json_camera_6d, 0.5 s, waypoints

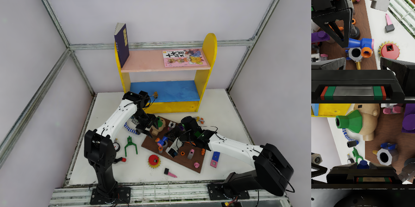R 68 188 812, -72 17 67, 56 72 41, 25. L -11 153 759, 49 72 49, -56 69 -45, 55. Camera 877, -2 -65 -76
{"right": {"position": [0.068, 0.188, 0.812], "rotation": [0.410, -0.674, 0.614, 0.560, 0.718, 0.414], "gripper": 0.025}, "left": {"position": [-0.011, 0.153, 0.759], "rotation": [0.665, 0.051, -0.746, -0.561, 0.692, -0.453], "gripper": 0.055}}

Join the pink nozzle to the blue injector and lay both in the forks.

{"right": {"position": [0.068, 0.177, 0.802], "rotation": [0.406, -0.693, 0.595, 0.539, 0.708, 0.457], "gripper": 0.014}, "left": {"position": [-0.011, 0.157, 0.754], "rotation": [0.665, 0.031, -0.746, -0.562, 0.679, -0.473], "gripper": 0.055}}
